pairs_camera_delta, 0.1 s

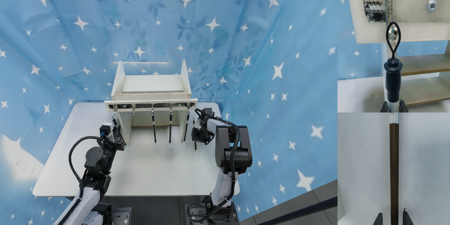R 153 155 964, -22 43 87, 97 19 15, 19. L -226 68 738, 12 -78 62, 99 10 -7, 11. Camera 849, 1 -65 -76

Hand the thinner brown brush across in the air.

R: position x=+0 y=+3 z=-1 rotation rx=-0.2 ry=+0.0 rz=+0.4 grip=+1 | L: position x=+0 y=-2 z=+0 rotation rx=+0.1 ry=+0.1 rz=+0.0 grip=-11
